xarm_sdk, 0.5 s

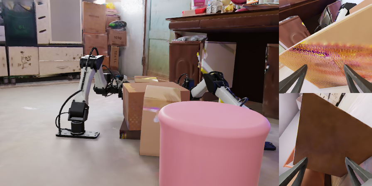R 490 7 132, -13 99 1, 45 7 -89, 93. L 457 201 149, 19 -98 -2, -86 -16 -48, 90. Camera -1049 4 439, 98 10 -20, 10 -99 2
right.set_servo_cartesian([489.8, 6.5, 132.4, -89.2, -26.8, 6.9])
right.set_gripper_position(845)
left.set_servo_cartesian([457.5, 200.6, 149.2, -92.7, -61.4, -166.6])
left.set_gripper_position(810)

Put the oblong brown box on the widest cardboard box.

right.set_servo_cartesian([478.8, 29.9, 136.0, -88.8, -27.4, 7.7])
right.set_gripper_position(843)
left.set_servo_cartesian([456.4, 182.8, 151.3, -92.2, -60.9, -167.5])
left.set_gripper_position(813)
